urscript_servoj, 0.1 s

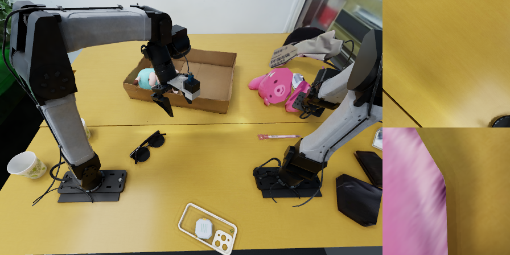R joints -28 90 30 12 7 7, 303 -495 15, 53 -41 -74, -61 -79 0, 3. L joints -42 104 91 -79 28 93, 188 31 148, -34 -31 -89, -70 72 1, 80. Camera -198 3 551, 60 -1 -80, -2 -100 0
servoj([-0.4964, 1.5708, 0.5194, 0.2067, 0.1152, 0.1163]) # right
rq_move(248) # right
servoj([-0.7404, 1.8205, 1.5796, -1.3753, 0.4802, 1.6316]) # left
rq_move(41) # left

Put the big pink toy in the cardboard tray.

servoj([-0.4893, 1.5597, 0.5339, 0.1874, 0.1233, 0.1310]) # right
rq_move(249) # right
servoj([-0.8567, 1.8038, 1.5128, -1.3535, 0.5019, 1.6888]) # left
rq_move(62) # left
